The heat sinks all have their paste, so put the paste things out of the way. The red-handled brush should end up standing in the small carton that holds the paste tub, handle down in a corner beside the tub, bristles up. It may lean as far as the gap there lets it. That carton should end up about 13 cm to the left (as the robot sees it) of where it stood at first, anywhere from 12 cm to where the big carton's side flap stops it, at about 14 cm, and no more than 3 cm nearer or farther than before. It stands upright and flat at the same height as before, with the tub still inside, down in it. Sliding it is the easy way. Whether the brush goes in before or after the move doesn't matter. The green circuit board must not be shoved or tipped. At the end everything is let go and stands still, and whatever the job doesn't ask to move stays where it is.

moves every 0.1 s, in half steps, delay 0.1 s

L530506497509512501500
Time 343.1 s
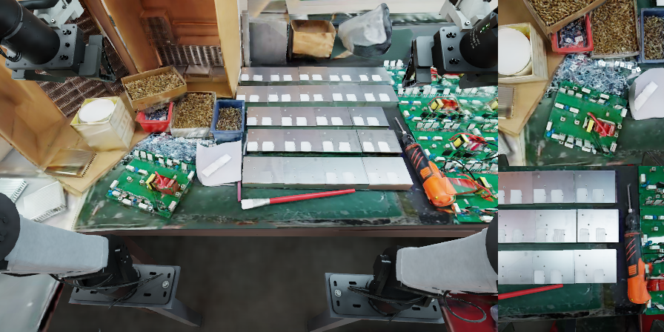C554 R576565342503589545600499495092 L425563350506588547600496494092

L559514495519524500500
L580514487523534500493
L586508481523536497493
L565504485516528496500
L565510488515530495500
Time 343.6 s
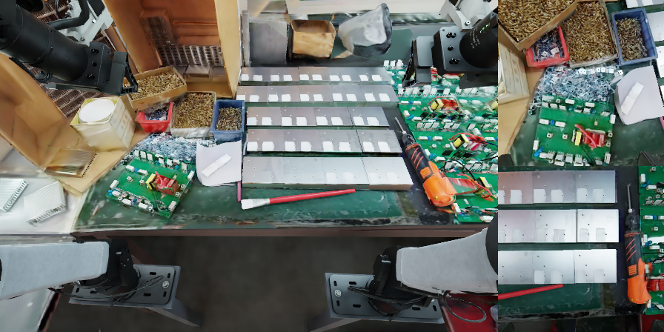C554 R576565342503589545600499495092 L437567349514583554597498477086

L573514490516534496500
L565508488514530496500
L567508484512532495492
L574512486515534495492
L566512486512532495500
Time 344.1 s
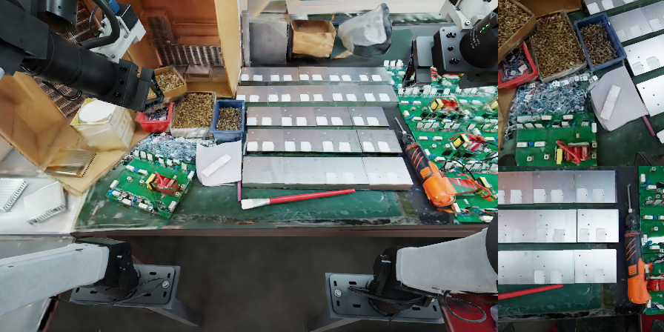C554 R576565342503589545600499495092 L450571348526578557591499460080

L569514482509532496500
L575514484510536494500
L569514482510532494500
L571516479509534493493
L576516478510534494493
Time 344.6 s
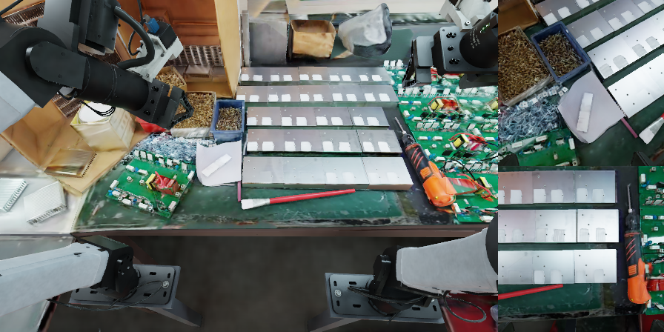C554 R576565342503589545600499495092 L463577346540574554581499442077

L575516479508534495500
L575522479505534496500
L577524480505534496500
L580532478502534497500
L582536476502534497492
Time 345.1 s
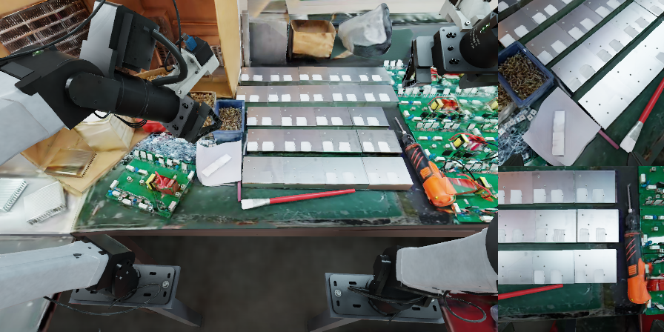C554 R576565342503589545600499495092 L479582343553570548567500426072

L580536478502534497492
L579538477501532498500
L580540475499532497500
L578542474499532497500
L576542473499530497500
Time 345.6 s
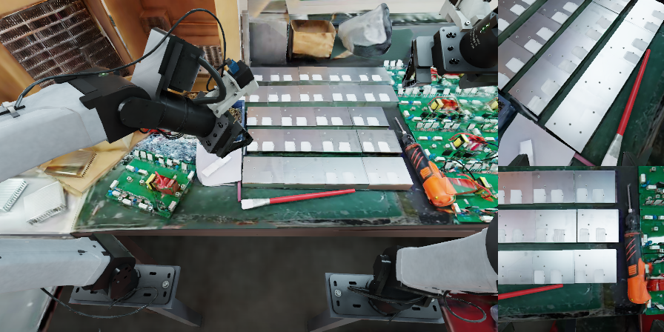C554 R576565342503589545600499495092 L495590340562569537551500414064

L576546473498530499493
L576546473498528499493
L574548474499528497500
L569552474499526497500
L567554473499526497500
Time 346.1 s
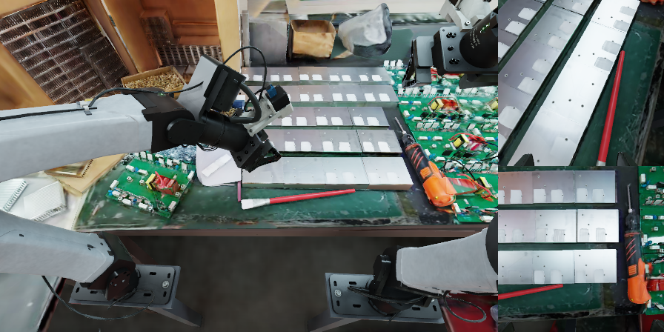C554 R576565342503589545600499495092 L510599337569568526537499407058

L566556472498526499500
L561560471499524497492
L557564474499524497492
L550564474499522497500
L537546478500518500500
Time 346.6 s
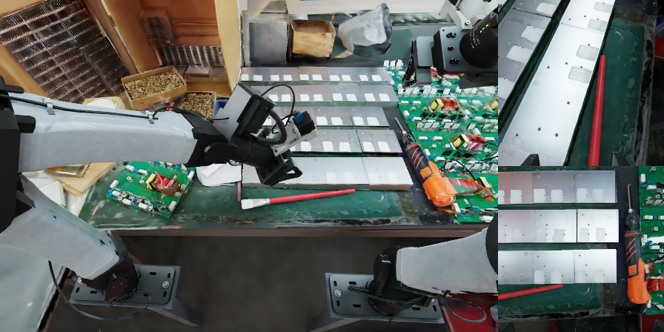C554 R576565342503589545600499495092 L523611334573566517524499403050

L524540479501514498500
L521534484502512497500
L515538486499512497500
L514538485498512499500
L514528485499512497500
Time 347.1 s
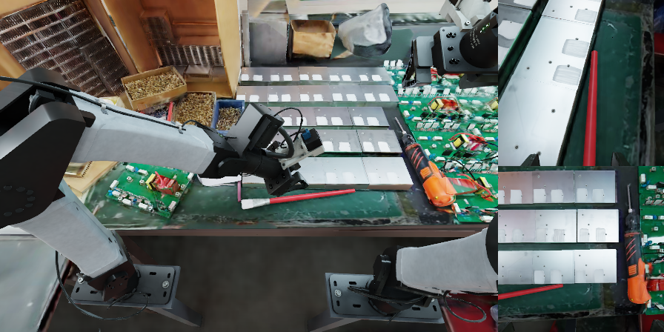C554 R576565342503589545600499495092 L527620332574565514519499402050

L511522486499510497500
L511520486501510498500
L511520486501510498500
L511520486501510498500
L510520487499510497500
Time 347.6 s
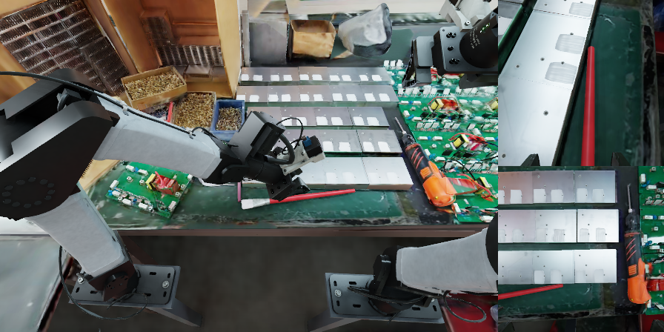C554 R576565342503589545600499495092 L529624332575565512517499401050

L507514488498508499500
L507508488500508500500
L506504490501506498500
L506504490501506498500
L506504490501506498500
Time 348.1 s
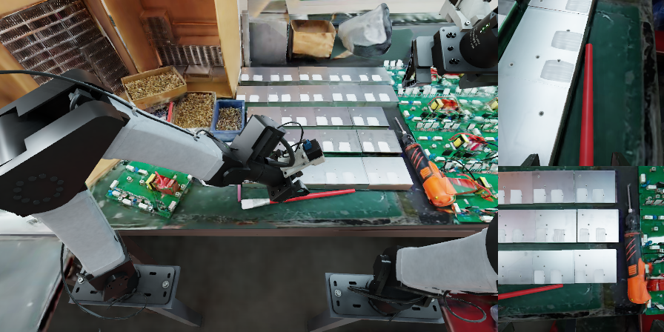C554 R576565342503589545600499495092 L529625331576564512516499401050

L506504490500506500500
L503502490
L503500495
hold
hold
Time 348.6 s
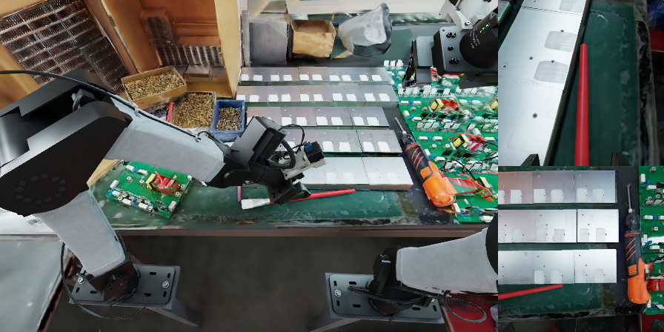C554 R576565342503589545600499495092 L530626330576564510514499401050

hold
hold
hold
L504514498500502500477
L509530493500502500477
L509538493500504500489
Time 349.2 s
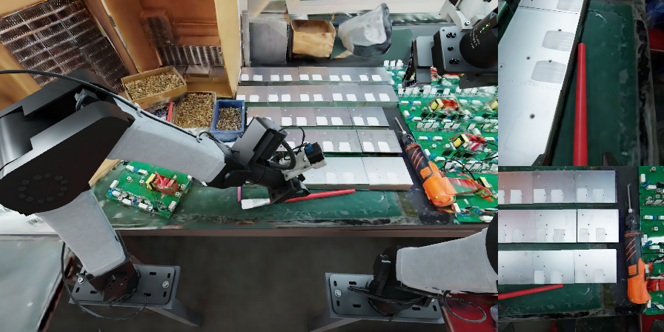C554 R576565342503589545600499495092 L530627330576564509513499401033

L501540494
L498534496
L498522496
L497518498
L497516498
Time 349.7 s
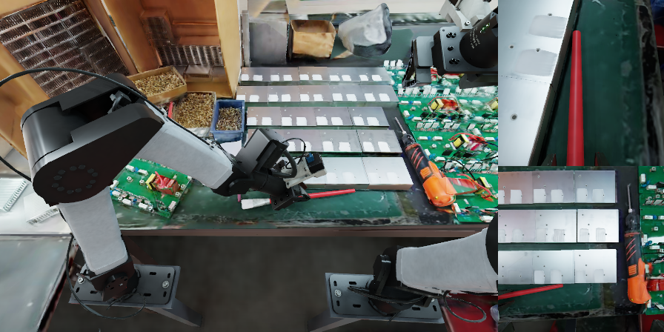C554 R576565342503589545600499495092 L531633329576564508511499401028

L497520498
L495522497
L497522498
L497518498
L497510498
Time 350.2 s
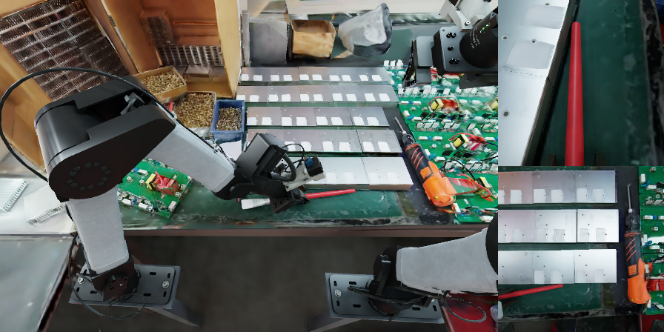C554 R576565342503589545600499495092 L531637329576564508511499401028

L497506498
L497504498
L497504498
L497504498
L496504500
L496504500
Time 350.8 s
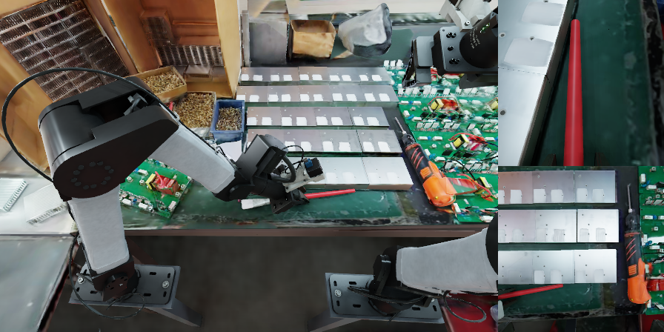C554 R576565342503589545600499495092 L531637329577564508511499401028

L496504500
L496504500
L497504501
L498504499
L497504501
L497504501
L497504501
L497504501
L498504499
hold
L498504499
L498504499
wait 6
L498502499500500500473
L498502499500500500473
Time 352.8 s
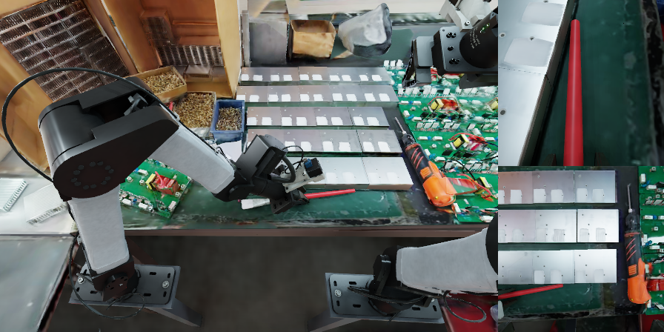C554 R576565342503589545600499495092 L531637329577564508511499401020

L498502499499500502489
L498502499499500502489
L498502499499500502489
L491456504509502508490
L481412509520506514490
L467372525532508517490
L471338548547508511490
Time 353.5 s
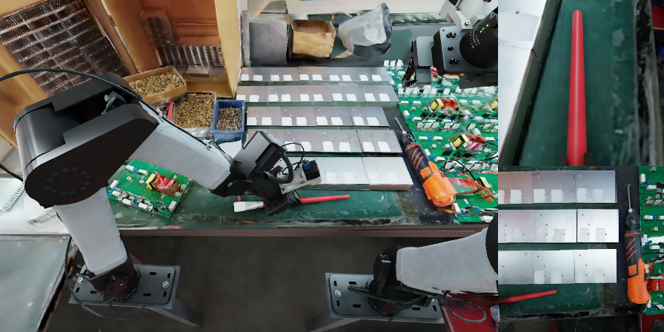C554 R576565342503589545600499495092 L525636325568574503509496400012

L501350554547508495490
L493342570549506492490
L465348570546504504490
L477366563540502498490
L476352572546504497490
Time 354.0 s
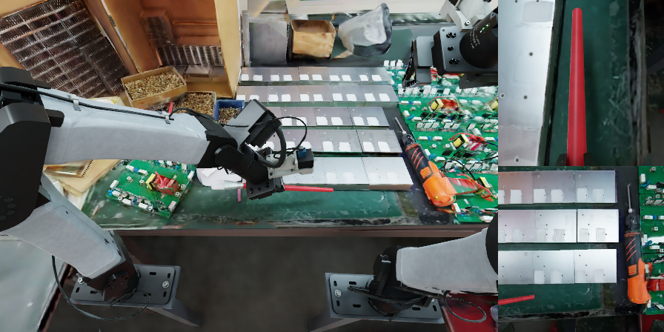C554 R576565342503589545600499495092 L514621329555583510502510401012

L451356566543504507490
L463374562538502502490
L461362570544504500490
L440366567541504510490
L429368569540502515490
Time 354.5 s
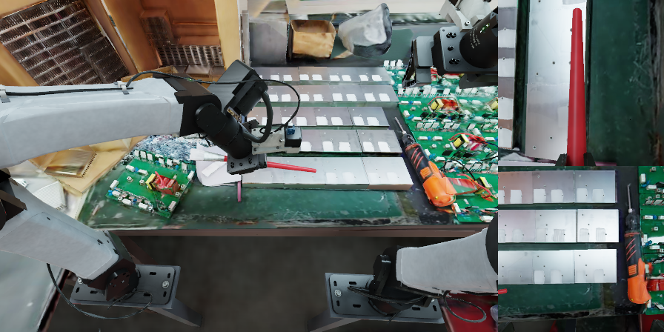C554 R576565342503589545600499495092 L503608335543589517497520402012

L438368570543502509490
L440380562541504510490
L459400550535502504490
L457402549534502506490
L445400549531502511490
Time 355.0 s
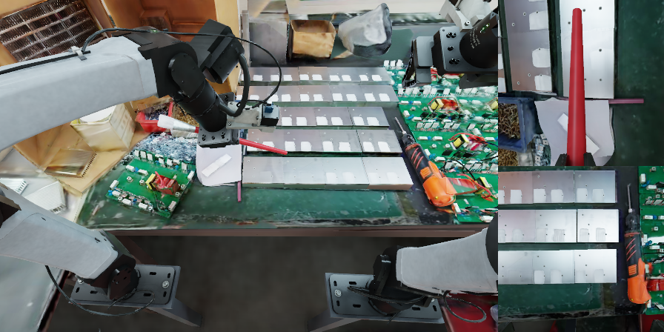C554 R576565342503589545600499495092 L489597343529592525492528404012

L432394555533500515490
L454408550533500508490
L451418548528502512490
L439420545525500517490
L426414554526498522490
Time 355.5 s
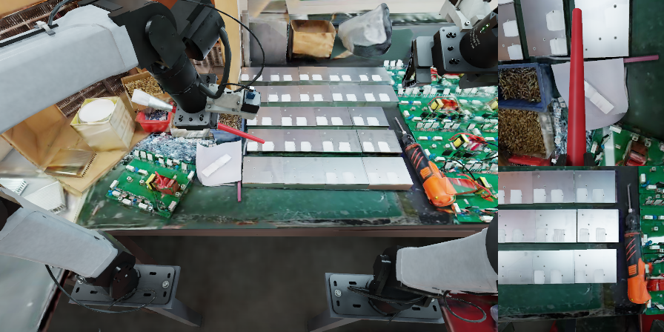C554 R576565342503589545600499495092 L477589347517594529488531406012

L447428546526500515490
L446430545525500517490
L435430543520500521490
L422424549520500526490
L444432544522500518490
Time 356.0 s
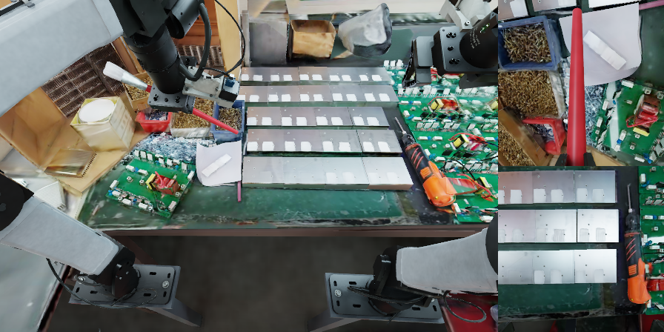C554 R576565342503589545600499495092 L465583353502595531484531406012

L441434541521502519490
L431434538518500525490
L418432544516500528490
L412432546516500532490
L409434544515502534490
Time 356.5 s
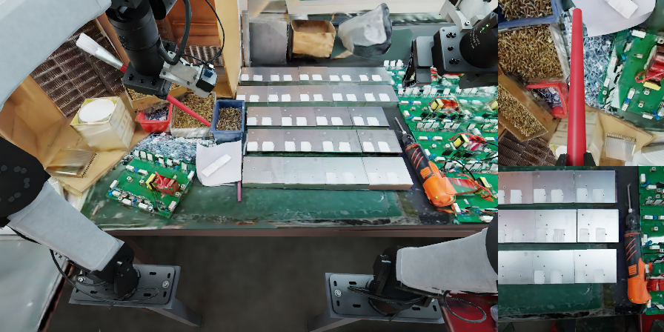C554 R576565342503589545600499495092 L452578358486594530480527406012

L413436541513502533490
L409436539510502534490
L408438538509502536490
L411440536509502536490
L409442532506504536490
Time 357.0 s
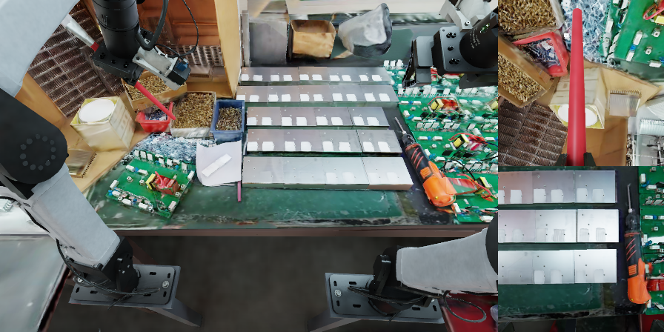C554 R576565342503589545600499495092 L436573364467591526475518405012

L404444532504504537490
L409446528505504535490
L408448527501506538490
L408448522500506539490
L413450521499506537490
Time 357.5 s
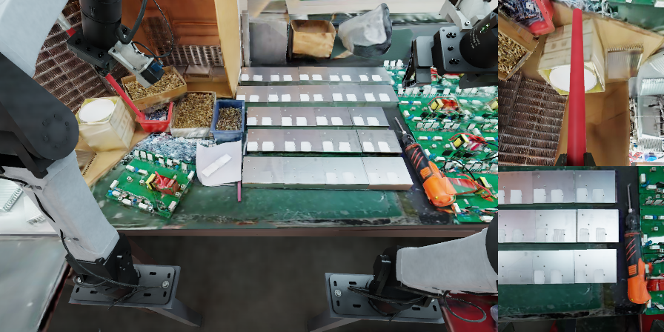C554 R576565342503589545600499495092 L420571369450584520470505405012

L422454519504504525490
L434456517507504516490
L443458517512504512490
L458458517514504508490
L468466511512502507490
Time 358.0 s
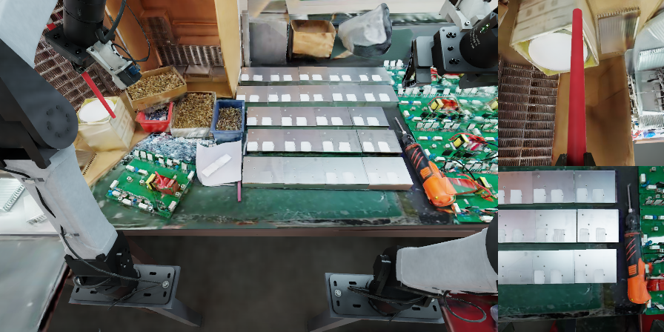C554 R576565342503589545600499495092 L408571372442580516468496405012

L472472509512502507490
L476478509513500505490
L480480502510500506490
L484478500511500504490
L487478499513500505490
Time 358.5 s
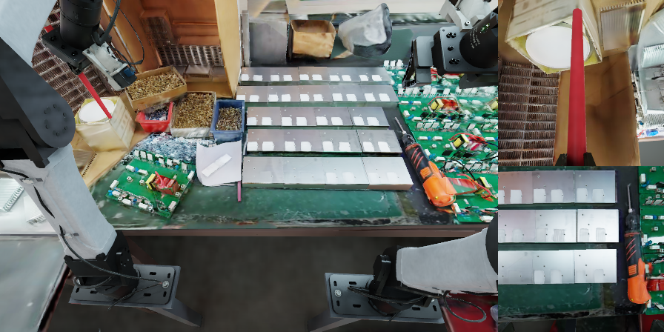C554 R576565342503589545600499495092 L405573374442580516467495406012

L486476496514498504490
L487466495516498505490
L487456495519498504490
L489450496519498504490
L489448496519498504490
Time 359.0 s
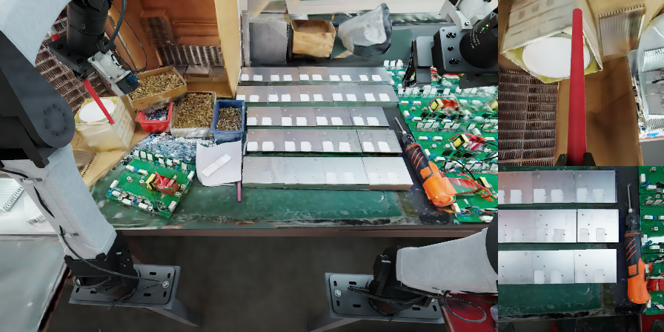C554 R576565342503589545600499495092 L405578374442580514467493406012

L489448496520498505490
L489448496520498505490
L489452496518500506490
L491468495510500503490
L495484501
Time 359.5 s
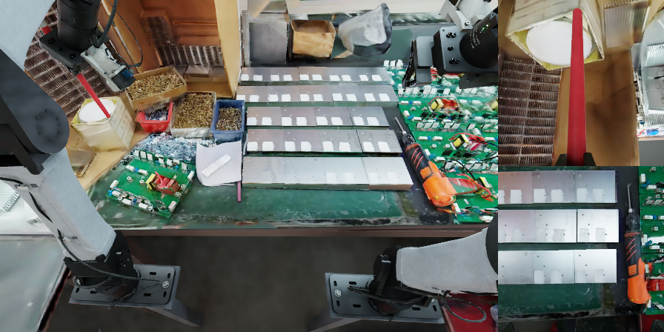C554 R576565342503589545600499495092 L404572373441578519467499405012

L497494505
L499496506
hold
hold
L501504503
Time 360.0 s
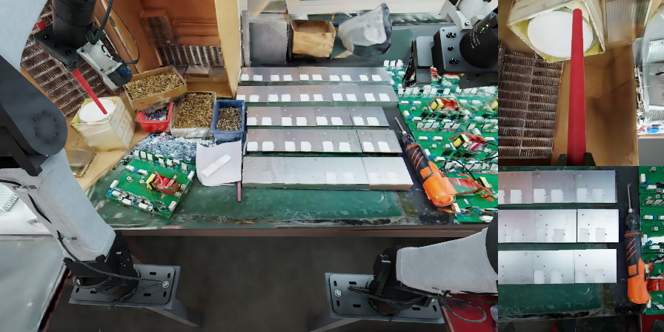C554 R576565342503589545600499495092 L404570373440577521467500405012

L499506502
L501506503
L501506503
L501506503
L501506503
L502504501
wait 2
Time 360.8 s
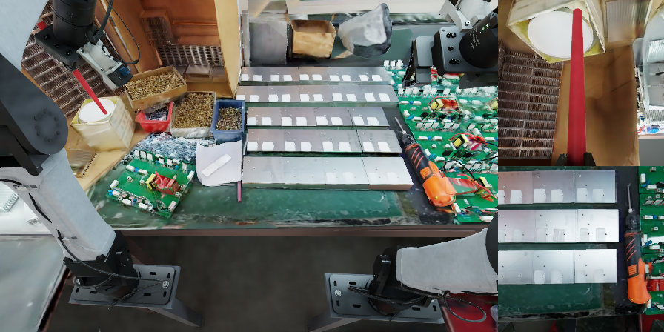C554 R576565342503589545600499495092 L404571373440578521467500405012

hold
L500506500501500503490
L497512501503500506490
L496518500501500510490
L496520491498500511490
L495510488500500512490
L498502485502500508490
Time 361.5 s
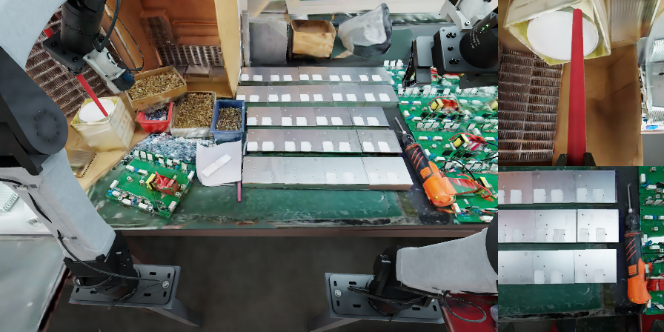C554 R576565342503589545600499495092 L402575376437575520468499405012

L500492484503500506490
L504488486
L505486487
L505490487
L507490488
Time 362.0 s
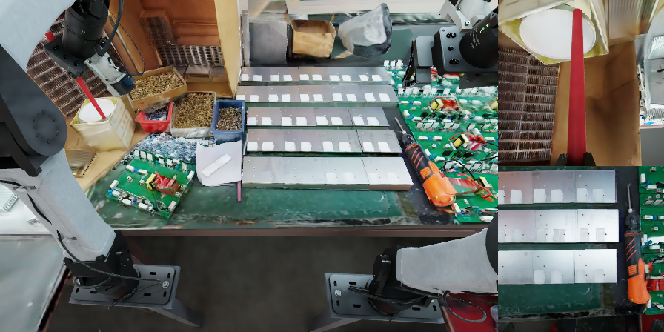C554 R576565342503589545600499495092 L401576375435574520469498405012

L507490488
L506490490
L502494492
hold
hold
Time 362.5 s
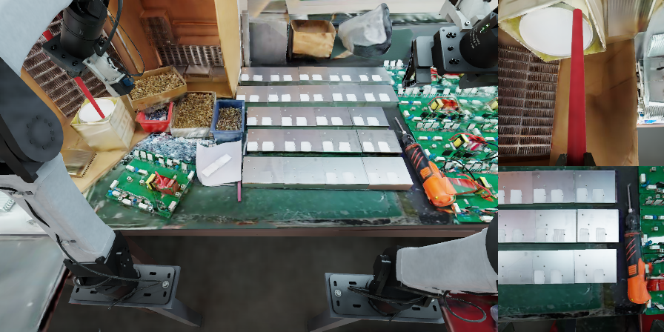C554 R576565342503589545600499495092 L402575374435573521468499405012

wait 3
L503504502
L506508501
L503514502
L502516501
L498510499
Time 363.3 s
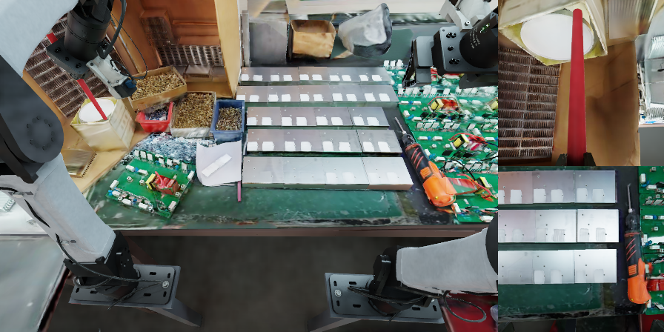C554 R576565342503589545600499495092 L403576374435573521468499405012

L499510497
L499510497
L499510497
L498504499
L498500499
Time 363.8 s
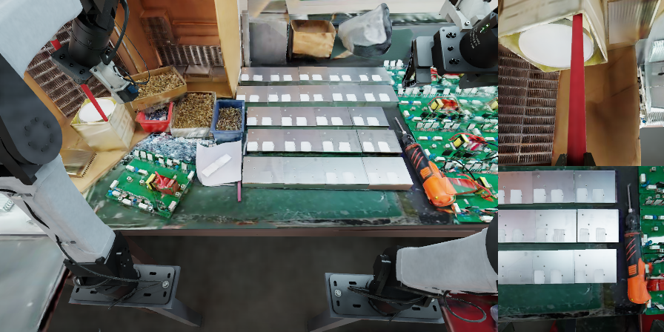C554 R576565342503589545600499495092 L403579374435573521468498405012

hold
hold
L498514499
L498530499
L498550499
L498560499497500498490
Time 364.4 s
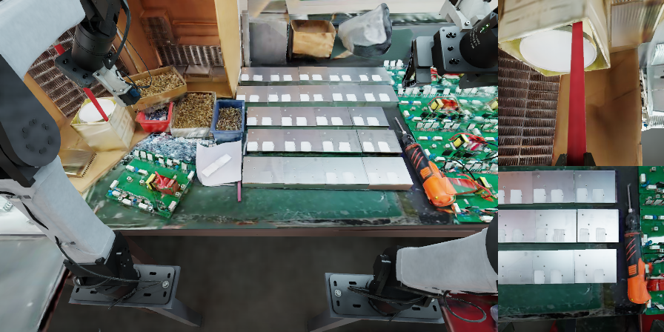C554 R576565342503589545600499495092 L403583374435572522468500405012

L498564496
L498564496
L498560496
L498556496
L498542496
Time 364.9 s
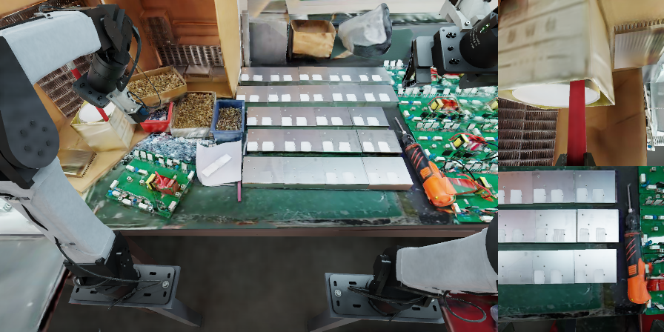C554 R576565342503589545600499495092 L403596375435573522468499405012

L499534495
L499524497
L499520497
L498512499498500499524
L498510499497500498524
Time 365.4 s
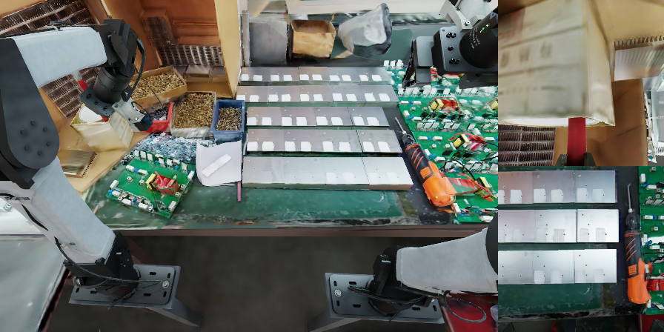C554 R576565342503589545600499495092 L403602374435573522468499405015

L504508500498500499518
L509508501
L534510502496494491500
L557510501495488485500
L555524528497480477500
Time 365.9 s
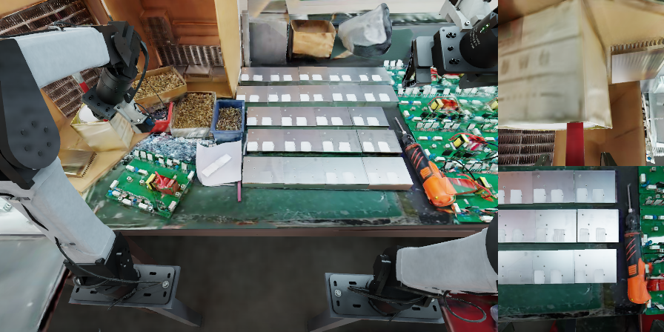C554 R576565342503589545600499495092 L405602373435574519468496405036

L542544555499472469500
L523568555498470468500
L514580548496472467500
L506582529497476473500
L497580517498482476500
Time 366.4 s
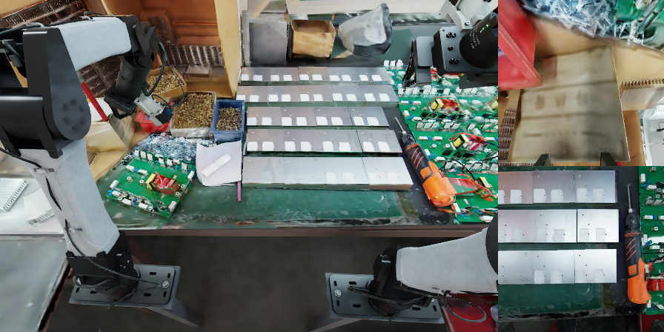C554 R576565342503589545600499495092 L412610380443582509481497402036

L493570508497486482500
L488570500493490484500
L479570492491494488500
L473566491490496489500
L461548491490496497500
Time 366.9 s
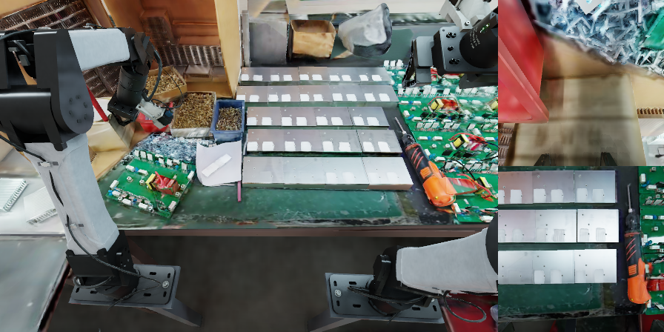C554 R576565342503589545600499495092 L409618383448585508488502401036

L449532493490494506500
L436524490488490512500
L423520489490488517500
L413516490489486522500
L401512490489484526500
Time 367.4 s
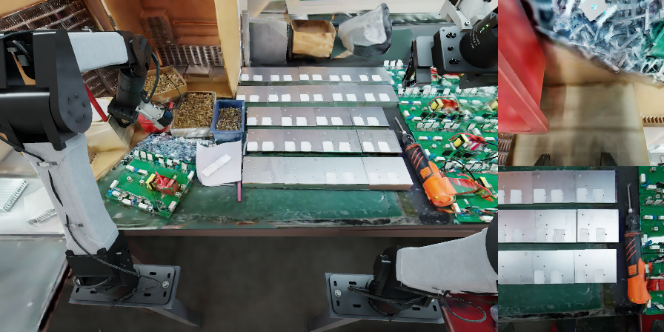C554 R576565342503589545600499495092 L409619383450586509488503401036

L392512490489484526500
L388510492488486523500
L382508491488486523500
L375508491487486525500
L373506490487486525500
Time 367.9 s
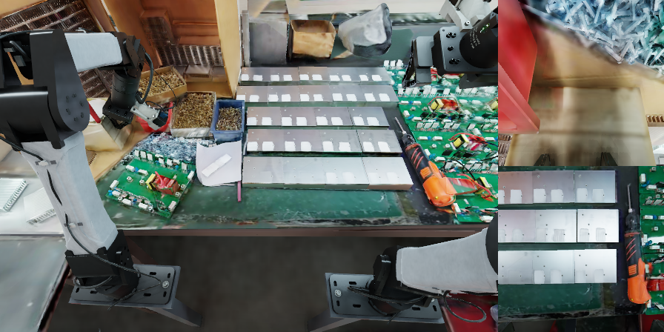C554 R576565342503589545600499495092 L404620383450587507490502401036

L372506492489488526500
L367504489489486526500
L364504487488484528500
L363504484487484530500
L361504483487484530500
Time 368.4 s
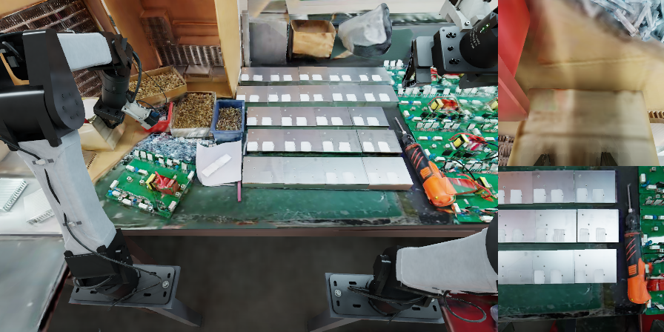C554 R576565342503589545600499495092 L399621384452588507490502401036

L361502480487482530500
L361502480487482530500
L359502479487480530500
L358504476487478530500
L359504475485476529500
